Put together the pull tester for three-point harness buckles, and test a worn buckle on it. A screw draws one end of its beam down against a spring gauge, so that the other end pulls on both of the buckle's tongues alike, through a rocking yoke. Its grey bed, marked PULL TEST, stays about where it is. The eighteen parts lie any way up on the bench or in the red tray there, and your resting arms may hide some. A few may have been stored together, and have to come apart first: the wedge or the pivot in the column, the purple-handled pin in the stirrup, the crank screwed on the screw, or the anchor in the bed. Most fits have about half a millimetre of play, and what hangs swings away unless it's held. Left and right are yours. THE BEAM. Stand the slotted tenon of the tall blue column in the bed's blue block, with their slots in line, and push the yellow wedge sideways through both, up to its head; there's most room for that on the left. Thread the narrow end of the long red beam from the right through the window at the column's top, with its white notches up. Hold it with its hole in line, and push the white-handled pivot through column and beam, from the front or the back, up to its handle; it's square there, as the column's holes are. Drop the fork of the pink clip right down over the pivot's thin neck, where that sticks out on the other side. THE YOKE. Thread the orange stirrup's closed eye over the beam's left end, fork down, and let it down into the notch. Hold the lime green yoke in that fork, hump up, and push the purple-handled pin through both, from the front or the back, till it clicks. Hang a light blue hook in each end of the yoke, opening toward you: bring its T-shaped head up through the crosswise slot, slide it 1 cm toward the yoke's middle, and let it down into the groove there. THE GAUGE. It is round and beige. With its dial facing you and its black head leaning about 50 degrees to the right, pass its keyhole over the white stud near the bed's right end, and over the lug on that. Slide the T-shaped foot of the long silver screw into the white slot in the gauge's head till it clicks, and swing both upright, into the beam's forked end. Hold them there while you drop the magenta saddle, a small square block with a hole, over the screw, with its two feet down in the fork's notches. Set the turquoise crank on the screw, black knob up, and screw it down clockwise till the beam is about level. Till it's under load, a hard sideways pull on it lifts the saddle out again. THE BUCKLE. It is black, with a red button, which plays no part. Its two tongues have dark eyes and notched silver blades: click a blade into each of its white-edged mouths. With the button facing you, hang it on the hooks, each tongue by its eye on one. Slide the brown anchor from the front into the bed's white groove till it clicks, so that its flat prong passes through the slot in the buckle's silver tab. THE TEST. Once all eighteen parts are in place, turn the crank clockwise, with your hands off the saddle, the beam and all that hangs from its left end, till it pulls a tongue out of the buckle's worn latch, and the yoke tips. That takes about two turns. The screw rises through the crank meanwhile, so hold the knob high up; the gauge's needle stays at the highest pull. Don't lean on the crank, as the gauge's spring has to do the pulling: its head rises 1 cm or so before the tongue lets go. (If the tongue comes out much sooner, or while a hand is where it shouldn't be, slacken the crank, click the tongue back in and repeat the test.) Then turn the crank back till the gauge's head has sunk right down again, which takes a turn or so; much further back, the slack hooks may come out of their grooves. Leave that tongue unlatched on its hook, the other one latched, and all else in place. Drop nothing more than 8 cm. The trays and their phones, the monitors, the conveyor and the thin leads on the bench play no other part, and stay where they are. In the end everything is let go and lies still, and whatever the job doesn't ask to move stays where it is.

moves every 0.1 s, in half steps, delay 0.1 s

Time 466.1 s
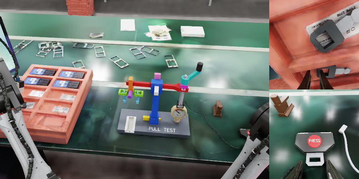C540 R615683383503551586600501496043 L381668402500600501593500462018

R501504520 L512492501
R501504516 L512494499
R499504512 L512496497
R499502510 L512498499
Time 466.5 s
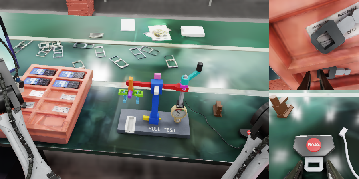C540 R615683384503550586600500496043 L381669402500600501593500462018

R497502510 L512498501
R497504510 L512498501
R499504508 L514500499
R500502504 L514500497
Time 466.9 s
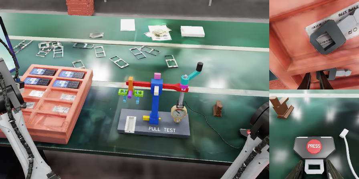C540 R615683385503550587600500497043 L381669402500600501593500462018

L514500495
L514500495
L514500497
L514500497
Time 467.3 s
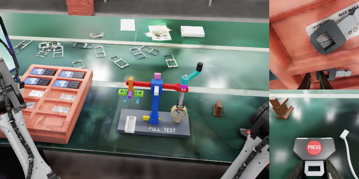C540 R615683386503550587600500497043 L381669402500600501593500462018

L514500495
L512498497
L510498497
L510500497
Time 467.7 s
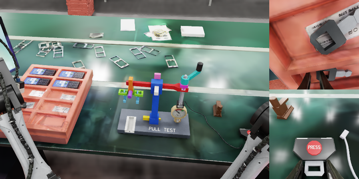C540 R615683386503550587600500497043 L381669402499600502593502463018

L508500497
L508500497
L508498497
L508498497
L508500497
L508498497
L508498497
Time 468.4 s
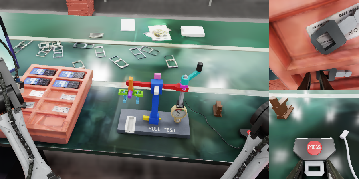C540 R615683386503550587600500497043 L382669401500600503593501463018

L506500496
L504500498
hold
hold
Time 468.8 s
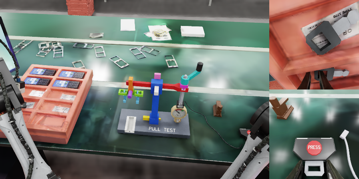C540 R615683386503550587600500497043 L383669401503600502593499463018

L494500500
L492498501
L490498503
L490500503
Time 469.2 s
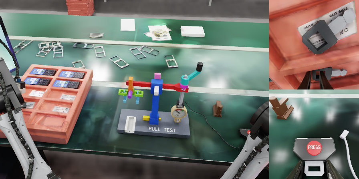C540 R615683386503550587600500497043 L384669401503600502593498463018

L490500503
R498500500500500500460 L490500503500500506482
R498500498500500500460 L490498503500500506482
R500500498500500500472 L492500503500500504494
R500500498500500500471 L494500504
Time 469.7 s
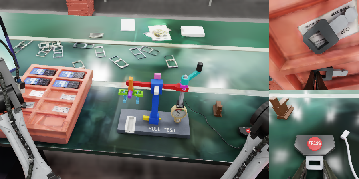C540 R615683386502550587600500497030 L383669400502600501593499463005

R500500498500500500471 L496500506
L496500506
L496500506
L496500506
L496500504
hold
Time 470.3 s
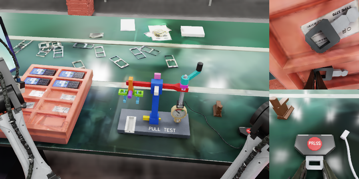C540 R615683386502550587600500497030 L383668401501600502593500463005

L500504500
L500506500
L500504500
hold
hold
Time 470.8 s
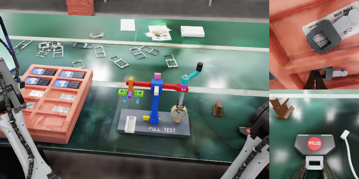C540 R615683386502550587600500497030 L382669401501600501593500463005

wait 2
R500492498 L502492500
R500484498 L502484500
R495478492496500504490 L507468492498500498496
R489472489495500508490 L515458483494500494496
R497456492500500504490 L511456485496500496496
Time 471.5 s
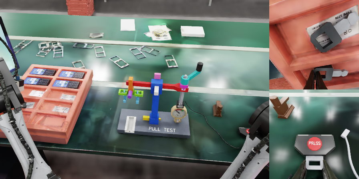C540 R614682384502553585600502497030 L382666402500600502593501463005

R508440499506500496490 L507456492498500498496
R484440505512496507490 L518470501506490494496
R455440509515490519490 L532480508515478489496
R451450511514490523490 L536490506513478487496
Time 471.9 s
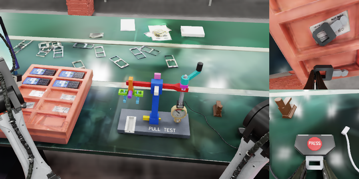C540 R611679382501556583600506495030 L382662402501600503594500467005

R435448512516488531490 L546482507519474485496
R423440515518486537490 L551466514527472486496
R425438519520484533490 L549462513527474488496
R423430519520484533490 L553456516529474488496
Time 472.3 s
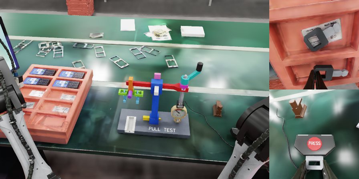C540 R600677380489555583597524497030 L389662402509599510598493480005

R419426517518484535490 L557458516531476486496
R411422514518484537490 L565462510529476484496
R407418512517484539490 L569458511531476482496
R405422510513484543490 L571456515533476480496
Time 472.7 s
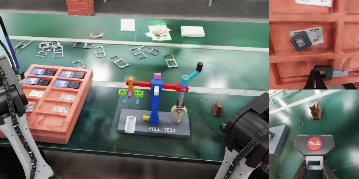C540 R590671380478551583593537501030 L397660402514597519599488490005

R409424508511484543490 L569458515533478480496
R410424504509484543490 L573460515534478478496
R408424500505486544490 L575460515534480476496
R412428500505486542490 L573462515532482476495
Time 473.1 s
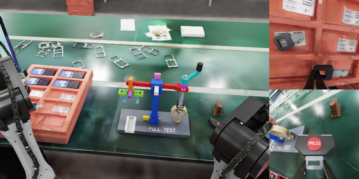C540 R575664379464548580583555504030 L409657402521592533598478500005

R412426498501486544490 L575460517534484474496
R410426496497488546490 L579460515534484470495
R420430495497488542490 L573462513532488472495
R420424495495488542490 L577460513534490470495
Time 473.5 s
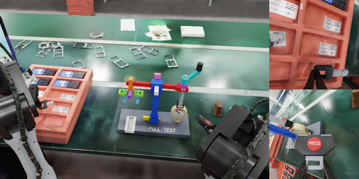C540 R563658377453546575573569503030 L420655402529585545594465505005

R418424492491490543490 L581458512534490468495
R428424495491490538490 L574462509532492470495
R430414495489490537490 L578456509532496468495
R432410495487492537490 L580454509534498466495
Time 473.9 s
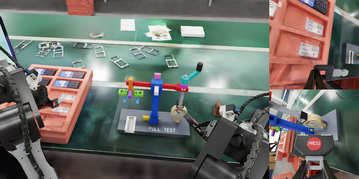C540 R554654374445547569562578497030 L429653402537576553588453506005

R440416500490492531490 L572460505530500470495
R436414494486492531490 L576458501532502466495
R434410492482494531490 L580452499535504464495
R444416494486494527490 L570458499530504470495
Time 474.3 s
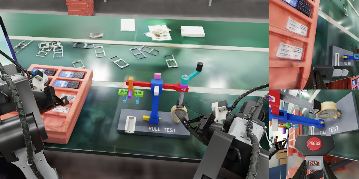C540 R544646372436547561552585488030 L440651401547564561580440503005

R444414492482496525490 L575452495530510468495
R443416490474498524490 L575448493533512464495
R450422493481498519490 L565456490528512470495
R451416491479498517490 L571454481528516468495
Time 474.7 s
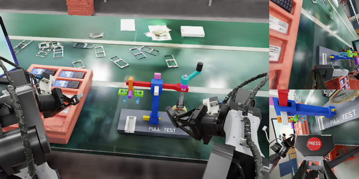C540 R534637369430550551543587476030 L452647399559549564567426495005

R449414488473500518490 L576450479530518468495
R456424493479500515490 L564458478528518474495
R452422493475500514490 L562462474524520476495
R449422490469500516490 L558464472524520478495
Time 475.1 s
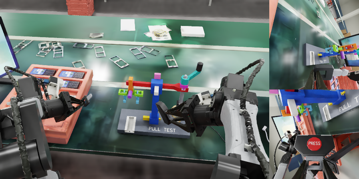C540 R527630366427554542540584462030 L461645396569537563556418486005

R456428497479500513490 L546472475519516483495
R454424501477502512490 L542478475517516489495
R448424502469502514490 L534480478517514493495
R433416511465498514490 L530480478510510495495
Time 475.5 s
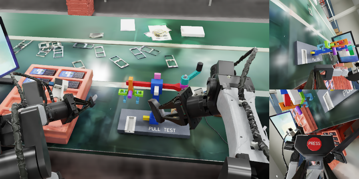C540 R521623365425557532538578450030 L466644393574531560551416482005

R427414519463500514490 L526476478506506494495
R422426525461500513490 L521468483508504497495
R420436529461502513490 L519468483506504496495
R438448526471504512490 L515476487506502498495
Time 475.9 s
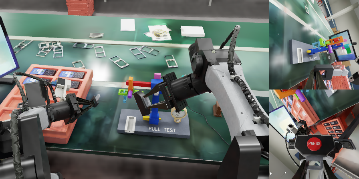C540 R508615369422561515538565434030 L470641391576529559548414480005

R436458528475502510490 L515476487508502501495
R434462530477500510490 L515474489512504503495
R427462535481498511490 L513472489512504503495
R446466528489500511490 L509478493512502503495
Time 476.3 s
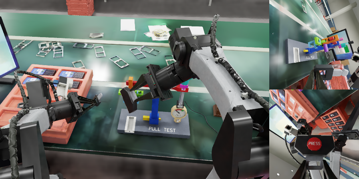C540 R500615372422562505539555426030 L471639390576528558547414479005

R454472521493498510490 L504482496510502503495
R459472519499496510490 L502484498510502503495
R454474521501494510490 L502484498510500503495
R459476517501494510490 L502484498512500503495
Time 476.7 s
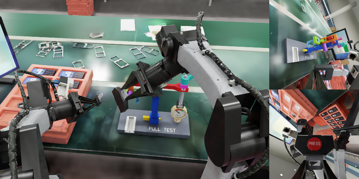C540 R494616374422563499540548422030 L472639390577528558547414479005

R463474518503494510490 L502484498512500503495
R467470518507494511490 L502486500510500503495
R467470516507494511490 L500492500508500503495
R469470514505496510490
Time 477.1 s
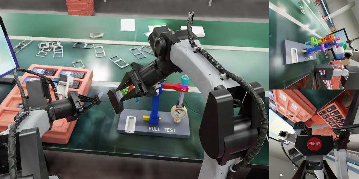C540 R491618375423563495542546422030 L472637390577527559548415476005

R467470516505496512490
R471470514507496513490
R475468512507496513490 L500504498
R479464513509498513490 L500506498
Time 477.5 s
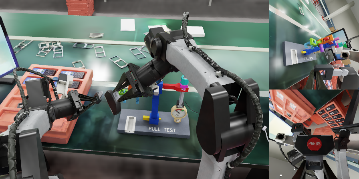C540 R490619376423563493543544421030 L472636390576526559548416475005

R479462513511498513490 L500504498
R481462511511498513490
R481462511511498513490
R483466511509498513490
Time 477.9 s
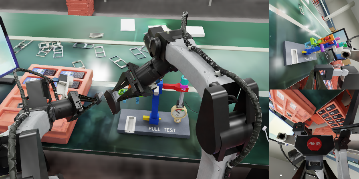C540 R489617377422562495542546422030 L472637390576526559548416475005

R486474505505498510490
R490484501502498506490
R494494500
hold
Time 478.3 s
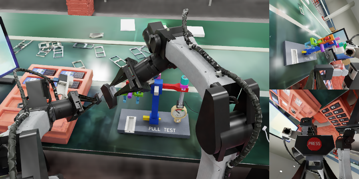C540 R487614377420560495541550424030 L472637390576526559548416475005

hold
hold
hold
hold
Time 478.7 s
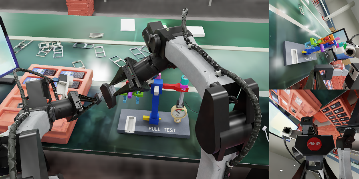C540 R487614377420559495541549423030 L472636389576526559548416475005

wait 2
L502498500
L502496498
L502492498
L502494498
L502496500
L502496500
L502496502
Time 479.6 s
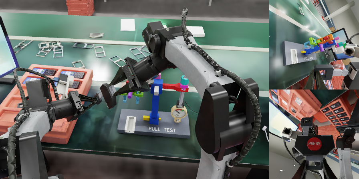C540 R487614377420559495541549423030 L472636389576526559549416475005

L502496502
L500494502
L500494502
L500494502
L500492502
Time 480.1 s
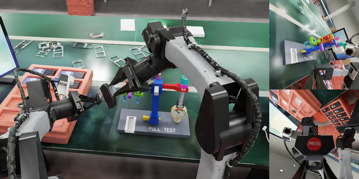C540 R487615377420559495541549423030 L473636389576527559548416476005

L500490502
L502490502
L502490502
L502492500
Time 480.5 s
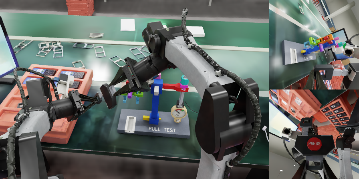C540 R487615377420559495541549423030 L473635389576526559548416475005

L502494500
L502494498
L502496498
L502496498
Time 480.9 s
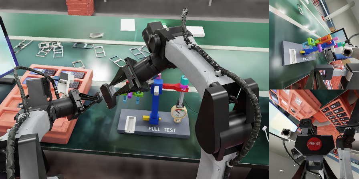C540 R487615377420559495541549423030 L473634389576526559548416475005

L502496498
L504494498
L504492498
L504492498
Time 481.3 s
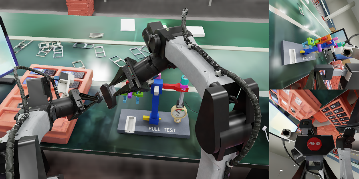C540 R487615377420559495541549423030 L473634389576527559548416475005

L502496498
L502498498
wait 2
R502504502 L504492498
R504506502 L506486496502504498496
R504506502 L508484495
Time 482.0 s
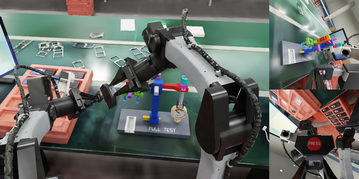C540 R487615377420560495542549423030 L474633389576526559548416475005

R502506502 L506488494
R502506502 L506488494
R502506502 L506488494
R504506502 L508486495
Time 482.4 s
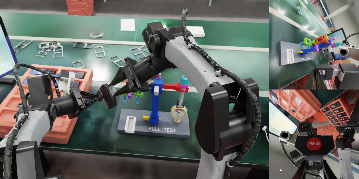C540 R487614377420559495542549424030 L475631388576526559548416475005

R502506502 L508486495
R502506500 L511484493
R500506500 L513480493506506500496
R502512502498502496490 L515470491510510499496
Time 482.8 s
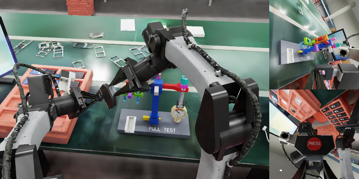C540 R487615377420559494542549423030 L475632388575528560549416478005

R502518504496502494490 L519462489514514497496
R504518504496502494490 L519460489516514497496
R504522506497504492490 L521456489518516495496
R506526506495504490490 L523450488520518495496
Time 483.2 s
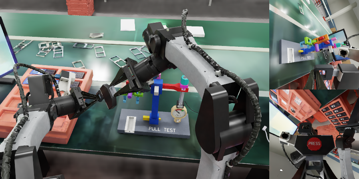C540 R487615377420559494541549423030 L475632388575528560549416478005

R506530506495504490490 L525446486522522496496
R506534506493504487490 L529440482524524494496
R505538508493504485490 L531436482528524494496
R505536508493504485490 L529436482528524494496
R505536508493504487490 L529436482528524494496
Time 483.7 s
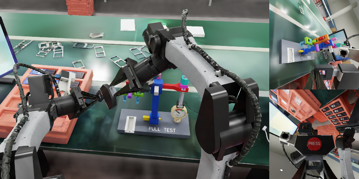C540 R487615377419559494541549423030 L475632388575529560549416479005

R505536508493504487490 L529436482528526494496
R505536508493504485490 L529436482528524494496
R505536508493504485490 L529436482528524494496
R505536508493504485490 L529436482526524494496
R505538508493504485490 L529438482526524494496
R505538508493504485490 L529438482528524494496
R505538508493504485490 L527438482526524494496
R505536508493504485490 L527440484526524494496
R505536508493504485490 L527440484526524494496
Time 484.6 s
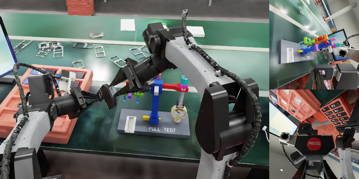C540 R487615377419559494541549423030 L475631387575528560549416478005

R505536508493504485490 L525444484526524494496
R507538509493504485490 L521454485520520495496
R506540506493504485490 L519458483519520493496
R506540506493504485490 L519460483519520493496
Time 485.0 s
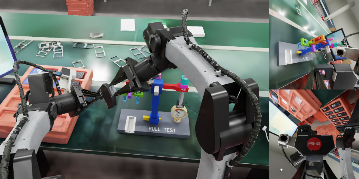C540 R487614377419558494541550424030 L476629388576526560549417475005

R506542506493504485490 L521460483519520493496
R506542506491504485490 L521460483517520493496
R506542506491504485490 L519462483517520493496
R506544506491504483490 L521462481517520493495
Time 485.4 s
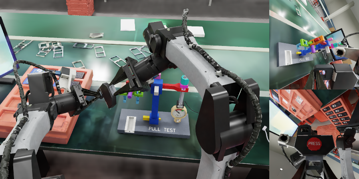C540 R487614377419558495541550424030 L476629388576526560549417474005

R506544506491504483490 L521464481517520493496
R506544506491504483490 L507488488506510496496
R506544506491504483490 L496512494496500500496
R506544506491504483490 L496512494
R506544506491504483490 L488530499488494501495
R506544506491504483490 L480544503482488503496
R508544507491504483490 L476556504478484504495
R508542507491504485490 L474558506476482504495
R508536505493504485490 L488532501488492501495
R510534503493504485490 L500506496496504496495
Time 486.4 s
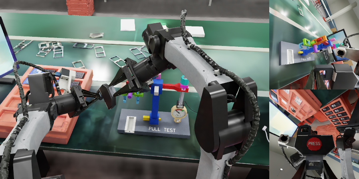C540 R487615378419558494541549423030 L475630388574528561551417477005

R510532503493504485490 L500506496
R510532503493504485490 L500506496
R510532503493504485490 L500506496
R510532503493504485490 L500508496
R510532503493506485490 L500508496
R510532503493504485490 L500508496
R510532503493504485490 L500508496
R510532503493504485490 L500506496
R510532503495506486490 L500506496
R510532503495506486490 L500506496
